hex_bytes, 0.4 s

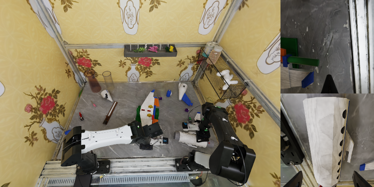R 366 732 264, -2 99 -13, 23 13 96, 80. L 54 711 215, 28 95 12, -11 16 -98, 0. Camera 849, 0 77 64, 100 0 0

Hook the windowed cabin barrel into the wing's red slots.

80080F8767EF8067FB283800800800800800800FFF
